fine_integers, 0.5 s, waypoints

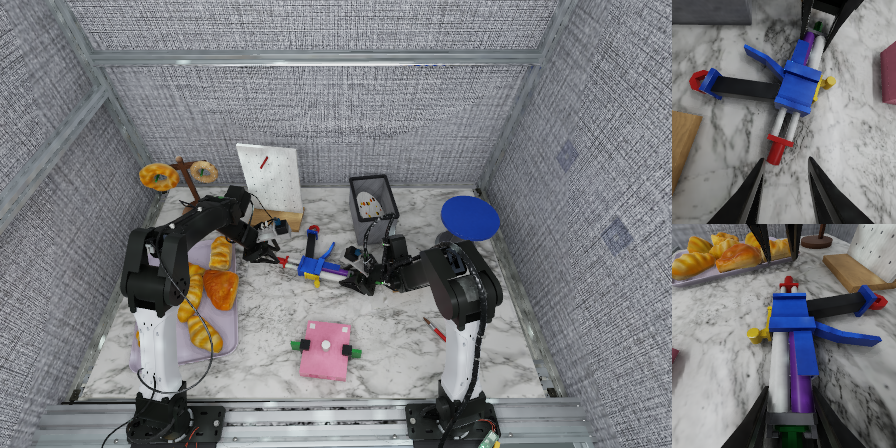R 368 -77 21, 24 83 -50, 96 -28 0, 41. L 413 122 68, -2 -61 -79, -100 -5 6, 42. Camera -128 -44 878, 63 -1 -78, -1 -100 0
36782,-7686,2097,-18356,-13783,-10634,4075,41330,12189,6830,18930,-17698,5771,4157

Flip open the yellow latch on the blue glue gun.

36701,-7672,2085,-18337,-13769,-10591,0,39857,9240,9218,23611,-13294,7320,3392
